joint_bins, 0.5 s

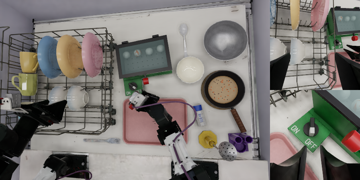R joints 29 95 29 42 -17 -18, 338 -77 72, 63 67 -38, 77 -62 17, 26. L joints -21 59 68 -39 -9 -24, 297 201 306, 85 -17 -51, -2 -96 29, 89. Camera 288 -206 876, 8 19 -98, 0 -98 -19

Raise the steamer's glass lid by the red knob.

123 116 118 114 134 138 131 128 128 128 128 128 128 255
